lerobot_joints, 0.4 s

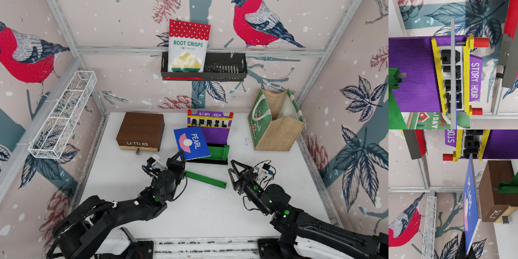R joints 51 45 15 30 18 89, 240 -98 238, 84 54 -1, -1 -1 -100, 59. L joints -46 77 22 51 -30 -89, 321 100 208, 96 -26 -6, 5 -5 100, 4. Camera -128 72 919, 63 -3 -78, -2 -100 2
{"right_j1.pos": 50.5, "right_j2.pos": 45.4, "right_j3.pos": 15.0, "right_j4.pos": 30.3, "right_j5.pos": 17.6, "right_j6.pos": 89.1, "right_grip.pos": 63, "left_j1.pos": -46.3, "left_j2.pos": 76.5, "left_j3.pos": 22.4, "left_j4.pos": 51.2, "left_j5.pos": -29.9, "left_j6.pos": -89.2, "left_grip.pos": 4}

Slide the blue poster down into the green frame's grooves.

{"right_j1.pos": 50.9, "right_j2.pos": 45.3, "right_j3.pos": 15.0, "right_j4.pos": 30.0, "right_j5.pos": 17.5, "right_j6.pos": 89.0, "right_grip.pos": 64, "left_j1.pos": -46.3, "left_j2.pos": 73.1, "left_j3.pos": 24.5, "left_j4.pos": 48.9, "left_j5.pos": -19.0, "left_j6.pos": -89.6, "left_grip.pos": 0}
